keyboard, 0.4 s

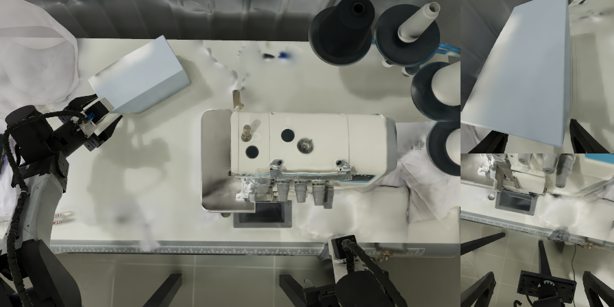R 189 681 -115, -8 93 35, 98 0 20, 93. L -263 854 229, 53 48 70, 63 33 -71, 64. Camera 925, 1 99 15, 100 -2 0

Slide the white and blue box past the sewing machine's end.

L> d16 f1 w25 i2 e2 j1 x1
